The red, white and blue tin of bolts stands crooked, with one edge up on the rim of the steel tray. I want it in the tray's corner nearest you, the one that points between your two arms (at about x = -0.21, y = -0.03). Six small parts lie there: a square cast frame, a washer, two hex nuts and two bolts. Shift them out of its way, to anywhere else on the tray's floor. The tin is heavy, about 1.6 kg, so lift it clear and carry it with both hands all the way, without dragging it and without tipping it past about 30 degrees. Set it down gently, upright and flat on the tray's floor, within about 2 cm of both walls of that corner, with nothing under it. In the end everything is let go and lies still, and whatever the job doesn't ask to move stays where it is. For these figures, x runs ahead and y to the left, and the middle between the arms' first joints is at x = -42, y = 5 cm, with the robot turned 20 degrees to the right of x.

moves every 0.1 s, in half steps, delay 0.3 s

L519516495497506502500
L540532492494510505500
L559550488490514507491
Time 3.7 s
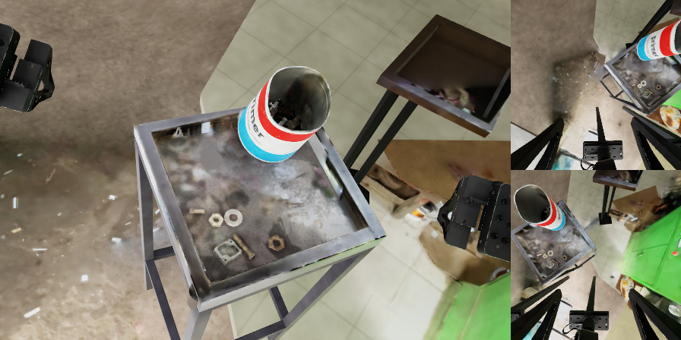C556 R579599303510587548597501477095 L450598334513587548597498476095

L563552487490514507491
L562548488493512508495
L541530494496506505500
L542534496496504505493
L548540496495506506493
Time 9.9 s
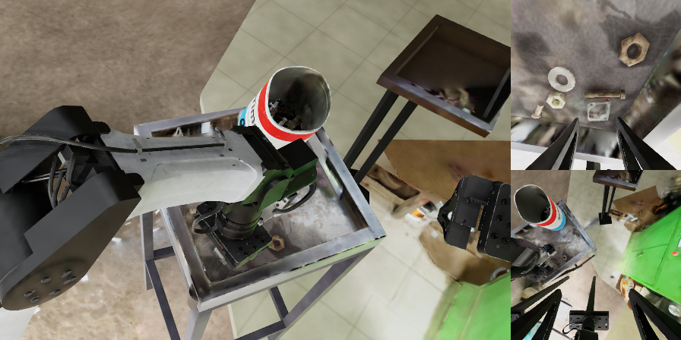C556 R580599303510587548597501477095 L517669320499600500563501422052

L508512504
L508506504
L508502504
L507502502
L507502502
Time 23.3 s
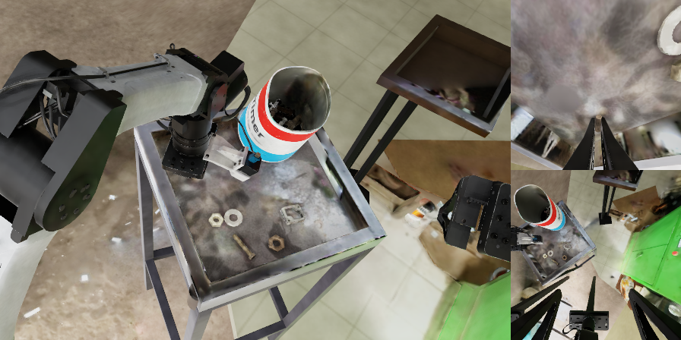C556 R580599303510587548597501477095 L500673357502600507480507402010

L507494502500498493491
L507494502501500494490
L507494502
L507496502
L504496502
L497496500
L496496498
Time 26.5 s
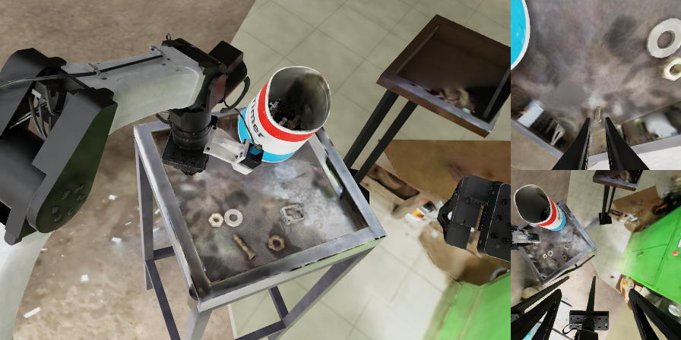C556 R580599303510587548597501477095 L501667358506600507481508402022

L535510411485466507512
L530512414486462508511
L529506423489462506506
L525514438491466504505
L520526450494468505505
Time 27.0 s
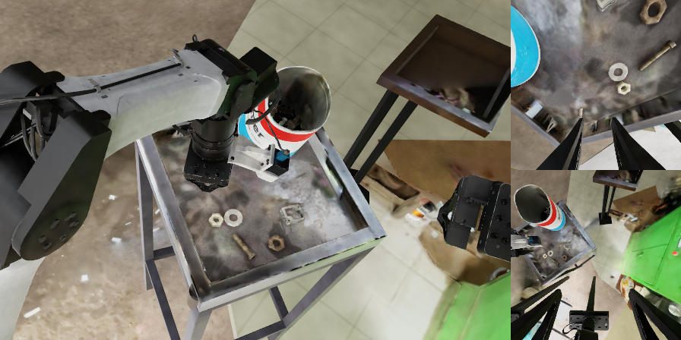C556 R580599303510587548597501477095 L509660344504600504493504400045

L510526470495476504500
L504532489498482501500
L504534502500490500500
L504538505500492500500
L504534505
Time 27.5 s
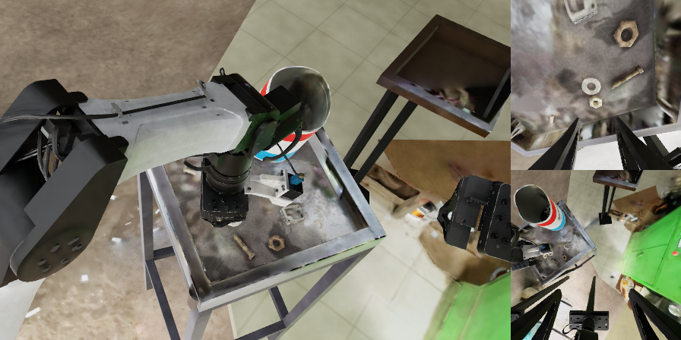C556 R580599303510587548597501477095 L513663334501600501506501400049

L504536505
L501538504
L500540503
L498544501
L498546501
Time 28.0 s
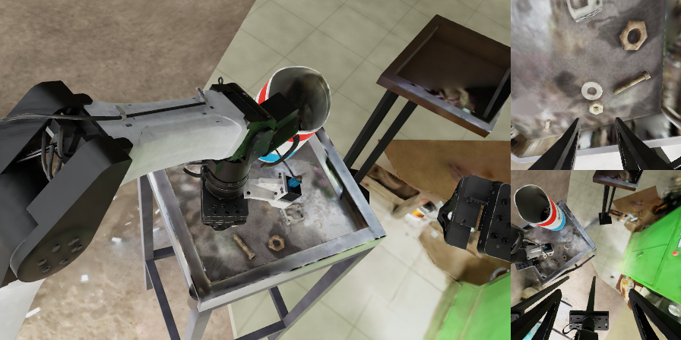C556 R580599303510587548597501477095 L513666334502600502509502400049

L497544500495498504500
L499540498495498504500
L498536497494498505500
L499532498494498505500
L498532497494498505500
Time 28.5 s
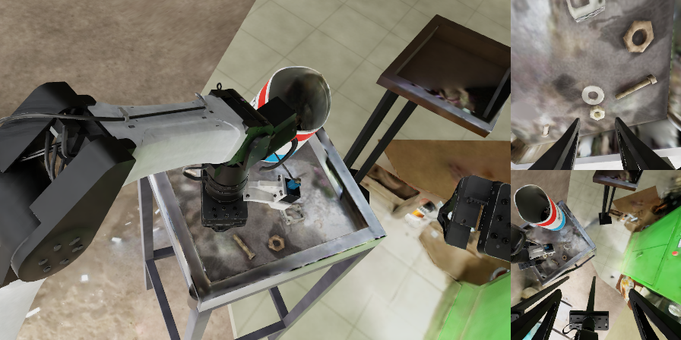C556 R580599303510587548597501477095 L514668335503600503509503400049

L498532497494498505500
L499526498495498504500
L499514498
hold
hold
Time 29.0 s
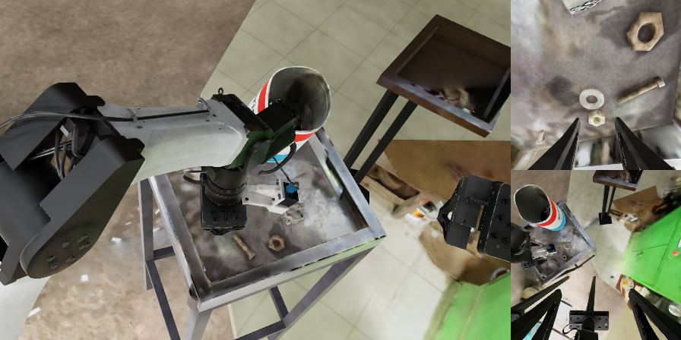C556 R580599303510587548597501477095 L513672334501600501509501400049

hold
hold
L500500500500500500460
L500500500500500500460
L500500500500500500468
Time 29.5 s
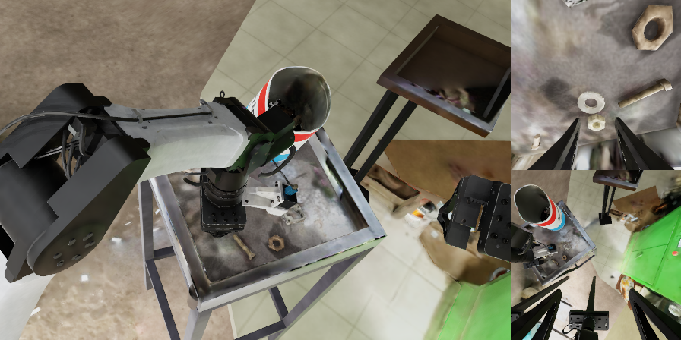C556 R580599303510587548597501477095 L514673334501600501510501400049

L500500500500500500480
L500500500500500500479
L500500500500500500479
L500480500
L500460500
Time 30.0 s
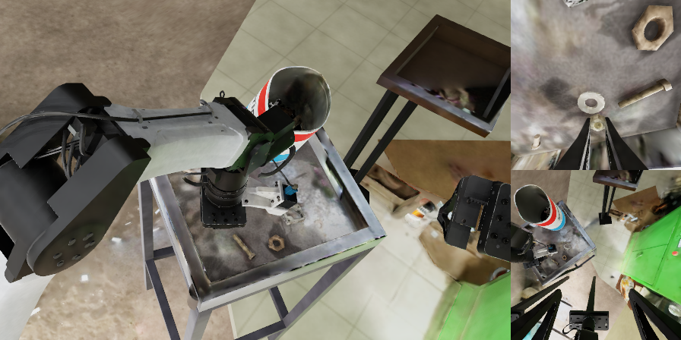C556 R580599303510587548597501477095 L514673334501600501510501400021

L491434512
L481412525
L460426543
L443450551
L439468549
L460472530502508499490
L483488518503510498490
